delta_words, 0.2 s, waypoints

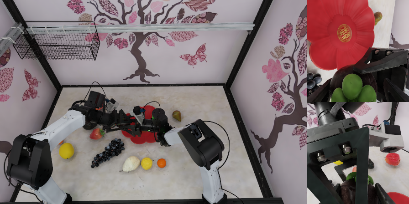R -141 734 474, -99 6 16, 16 10 98, 56. L -142 739 470, 72 67 17, 68 -73 -1, 78. Camera 889, 0 77 64, 100 0 0

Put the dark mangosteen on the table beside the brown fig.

R right 50 down 10 away 10 ccw 2 tipright 6 close 25 L left 50 up 30 near 10 ccw 1 tipleft 7 close 13
